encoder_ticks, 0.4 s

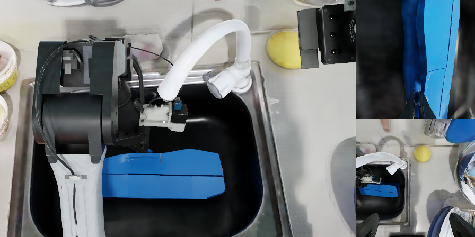R joints -13 78 102 -86 -5 -11, 273 -204 460, 48 -2 -88, -1 -100 1, 92. L joints -6 133 80 -54 16 88, 320 73 69, -30 -25 -92, -95 7 29, 8. Camera -74 39 971, 45 -4 -89, -10 -100 0
1900,2932,3206,1070,1989,1918,92,1977,3557,2954,1439,2233,3048,8

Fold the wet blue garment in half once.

1900,2932,3206,1070,1989,1918,92,1983,3569,2962,1446,2210,3041,0
